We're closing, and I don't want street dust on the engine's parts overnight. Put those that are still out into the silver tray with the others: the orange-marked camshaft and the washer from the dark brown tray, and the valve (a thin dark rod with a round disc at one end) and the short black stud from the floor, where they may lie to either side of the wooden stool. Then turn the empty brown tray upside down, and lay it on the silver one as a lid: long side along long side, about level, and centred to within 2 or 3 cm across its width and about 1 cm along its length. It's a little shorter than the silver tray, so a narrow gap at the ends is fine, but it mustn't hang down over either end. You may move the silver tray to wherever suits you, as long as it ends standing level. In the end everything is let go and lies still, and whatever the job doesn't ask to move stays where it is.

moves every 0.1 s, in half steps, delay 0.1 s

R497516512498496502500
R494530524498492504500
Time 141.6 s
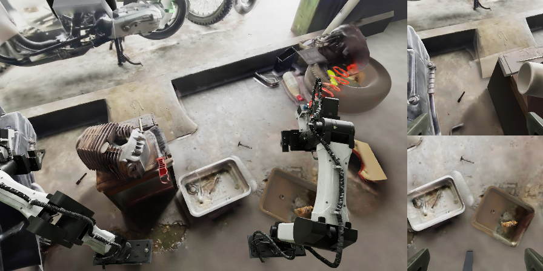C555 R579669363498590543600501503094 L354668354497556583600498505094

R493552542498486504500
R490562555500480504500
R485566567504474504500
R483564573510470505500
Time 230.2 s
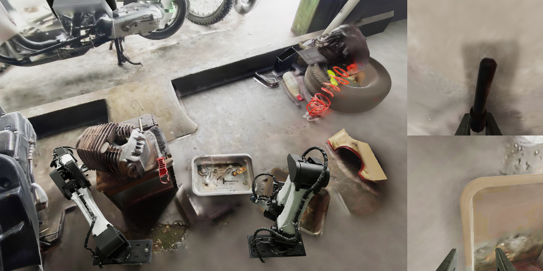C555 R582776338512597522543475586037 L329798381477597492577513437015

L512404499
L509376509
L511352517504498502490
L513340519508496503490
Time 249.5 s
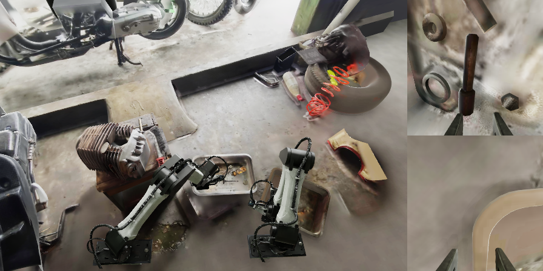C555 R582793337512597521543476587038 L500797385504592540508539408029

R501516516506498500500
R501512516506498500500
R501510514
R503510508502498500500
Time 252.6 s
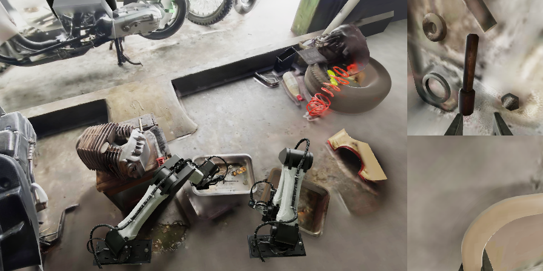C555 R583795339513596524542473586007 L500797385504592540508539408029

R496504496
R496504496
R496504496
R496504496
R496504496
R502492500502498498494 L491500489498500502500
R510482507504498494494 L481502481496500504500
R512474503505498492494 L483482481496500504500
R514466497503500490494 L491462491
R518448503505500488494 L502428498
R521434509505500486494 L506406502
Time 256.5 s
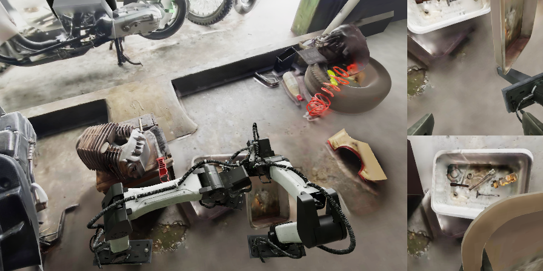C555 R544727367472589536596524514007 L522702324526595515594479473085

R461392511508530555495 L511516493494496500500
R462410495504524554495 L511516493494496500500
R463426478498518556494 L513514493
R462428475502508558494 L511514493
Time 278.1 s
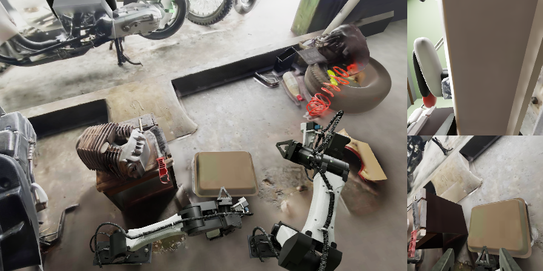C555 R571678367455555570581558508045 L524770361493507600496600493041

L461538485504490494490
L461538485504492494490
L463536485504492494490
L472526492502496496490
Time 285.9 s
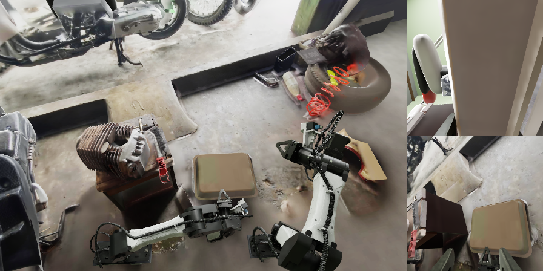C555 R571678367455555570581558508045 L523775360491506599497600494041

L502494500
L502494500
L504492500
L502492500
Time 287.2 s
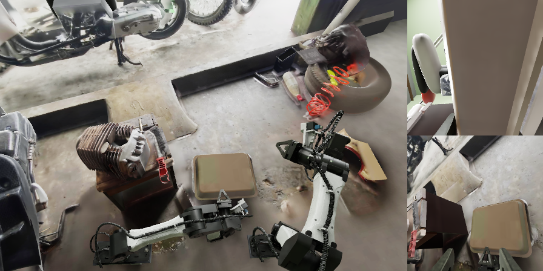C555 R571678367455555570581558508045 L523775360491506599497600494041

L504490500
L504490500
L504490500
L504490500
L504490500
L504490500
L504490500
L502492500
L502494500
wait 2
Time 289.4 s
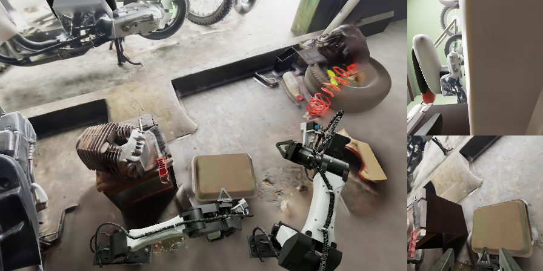C555 R571678367455555570581558508045 L524774360491506599497600494072

L475566490490508531517
L461588487487508539509
L459598481487510541505
L458604475487512543500
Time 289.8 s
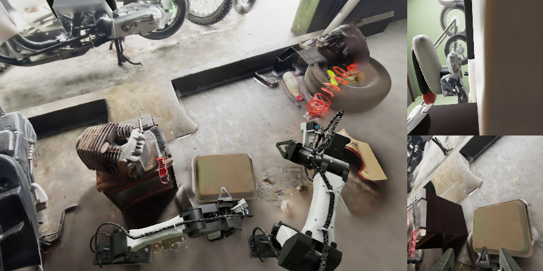C555 R571678367455555570581558508045 L523775360491506599495600493092

L456606473487512543500
L458604471487514543500
L452596469487512539500
L444592466489512539500
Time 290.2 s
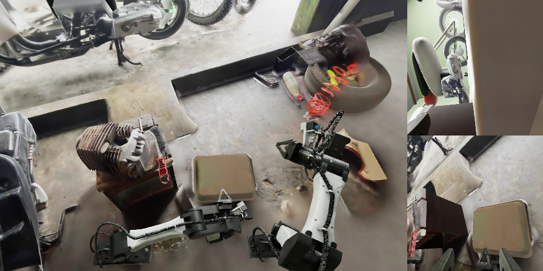C555 R571678367455555570581558508045 L523778358492507599492599492092

L447582454492512536500
L456568445494514528500
L464550435497516520500
L470532434499516514500
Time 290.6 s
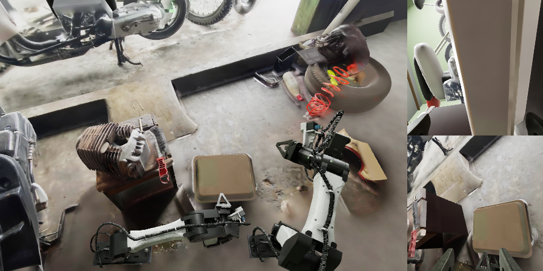C555 R571678367455555570581558508045 L521780352496508600487599492092

L456516443499512512500
L445500452499508512500
L428472461499504512500
L422448467499502508500
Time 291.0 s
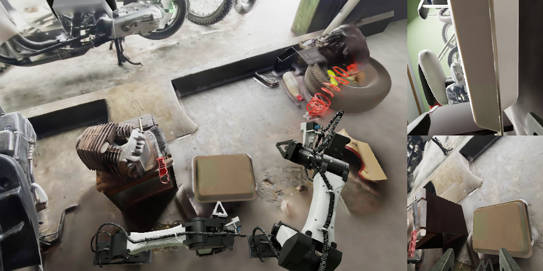C555 R571678367455555570581558508045 L516778343502508600483598493092

L420436471499500510500
L420438473499500512500
L433462480499500514500
L441486484499502520500
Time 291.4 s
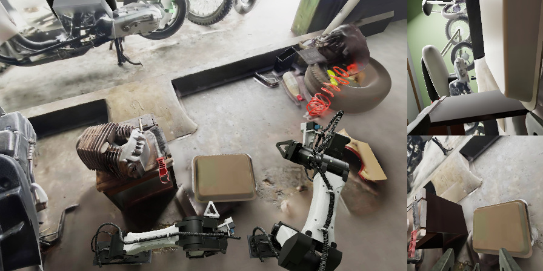C555 R571678367455555570581558508045 L507763338502507600487599494092

L456516491498502524500
L462530493496502526500
L484522499499500512500
L496512500500498500500
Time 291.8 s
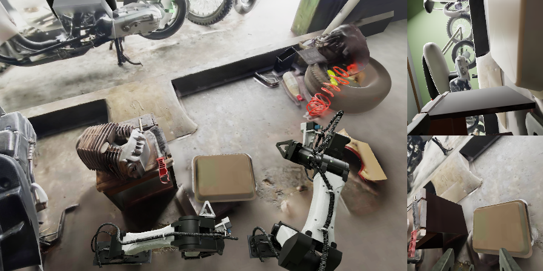C555 R571678367455555570581558508045 L503759337502507600488599494092

L506504502501498492500
L516496505501498482500
L510502505501498488500
L500510504
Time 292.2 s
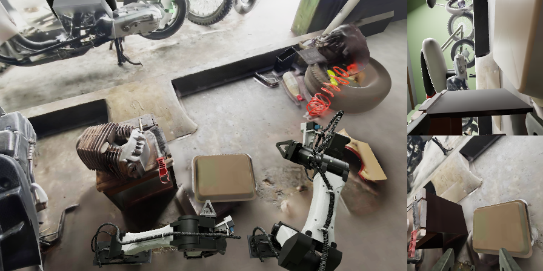C555 R571678367455555570581558508045 L507756338502505600500600495092

L490518503500500506500
L490522501499500510500
L490522501499500512500
L488524501499502514500
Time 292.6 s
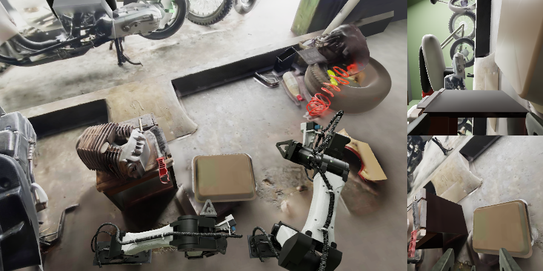C555 R571678367455555570581558508045 L507755338501505600504600495092

L488526503499502516500
L488526503499502516500
L488530501497502520500
L488532501497502522500
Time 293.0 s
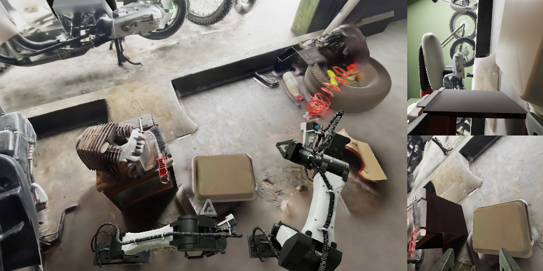C555 R571678367455555570581558508045 L507754338501504600507600496092

L486532501497502522500
L486532501499502522500
L486534501499502522500
L486534503498502524500
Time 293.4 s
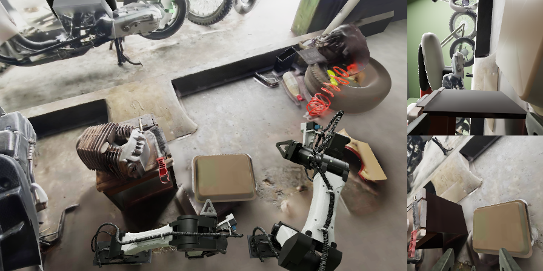C555 R571678367455555570581558508045 L507754338501504600508600496092

L484536503498502524500
L484536501498502524500
L484536501498502524500
L484538501496502524500
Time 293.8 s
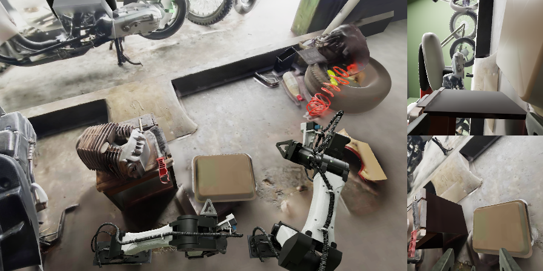C555 R571678367455555570581558508045 L507753338501504600508600496092

L484538503496502524500
L484538501496502524500
L484536501498502524500
L486534501498502524500
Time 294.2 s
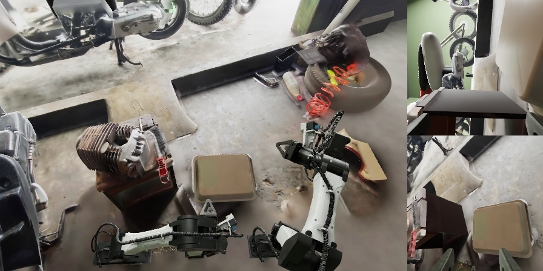C555 R571678367455555570581558508045 L507754338501504600508600496092

L486534503498502524500
L486534503498502524500
L484536501498502524500
L484536501498502524500
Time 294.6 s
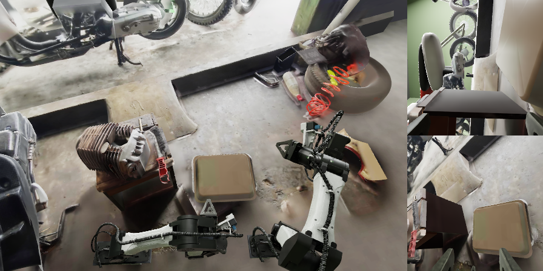C555 R571678367455555570581558508045 L507753338501504600508600496092

L484536501496502524500
L484538503496502524500
L484538501496502524500
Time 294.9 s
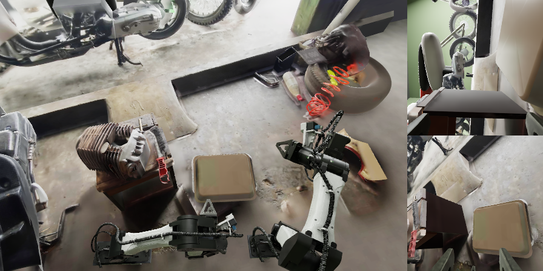C555 R571678367455555570581558508045 L507754338501504600508600496092

done
